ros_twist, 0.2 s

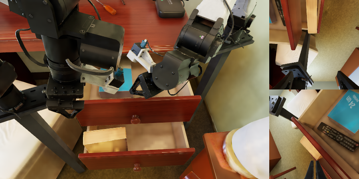R -103 61 441, 41 59 -70, 40 -80 -44, 6. L -120 230 509, 5 18 -98, -97 26 -1, 81. Camera -391 180 842, 57 -24 -79, -39 -92 0

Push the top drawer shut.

right_twist: {linear: {x: -0.100, y: -0.010, z: -0.045}, angular: {x: -0.27, y: -0.25, z: 0.28}}
right_gripper: {position: 0.000}
left_twist: {linear: {x: 0.000, y: 0.000, z: 0.000}, angular: {x: 0.00, y: 0.00, z: 0.00}}
left_gripper: {position: 0.081}
